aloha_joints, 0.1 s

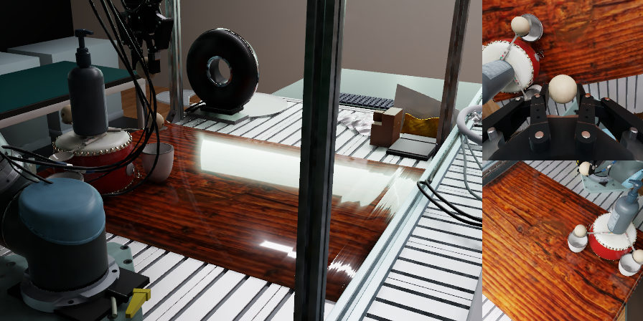R joints -6 -114 93 -71 -90 6, 306 76 290, 0 0 -100, -20 -98 0, 42. Camera -516 -587 507, 81 45 -37, 49 -87 0
[-0.108, -1.985, 1.632, -1.235, -1.568, 0.108, 0.47]

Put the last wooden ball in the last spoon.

[-0.040, -2.004, 1.686, -1.268, -1.568, 0.131, 0.01]
